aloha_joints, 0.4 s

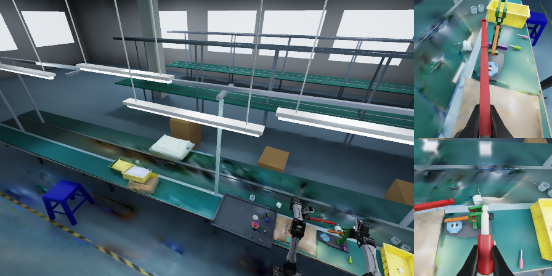R joints -5 66 77 -52 9 0, 321 -247 313, 72 -20 -67, -19 -98 9, 17. L joints -2 125 116 -71 58 76, 444 44 203, 6 -84 -53, -99 -9 4, 12. Camera -861 589 1754, 80 25 -54, 30 -95 0
[-0.034, 2.175, 2.025, -1.247, 1.014, 1.329, 0.13, -0.082, 1.148, 1.337, -0.914, 0.158, 0.004, 0.19]

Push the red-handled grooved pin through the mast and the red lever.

[-0.036, 2.284, 2.154, -1.431, 1.060, 1.538, 0.00, -0.084, 1.220, 1.512, -1.059, 0.212, -0.006, 0.00]
